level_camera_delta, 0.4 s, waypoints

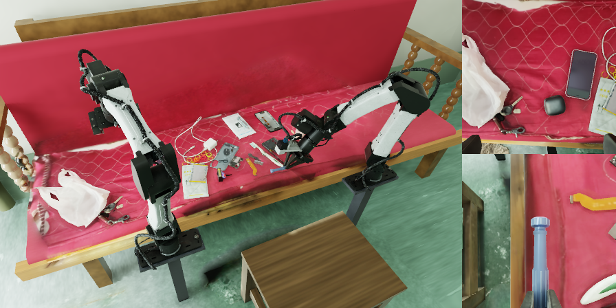R 215 861 832, -57 80 -18, -32 -1 95, 10. L -345 604 751, -21 87 45, 92 2 39, 94. Camera 925, 0 69 72, 100 0 0

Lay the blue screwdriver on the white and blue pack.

R500498499499499501494 L500500500
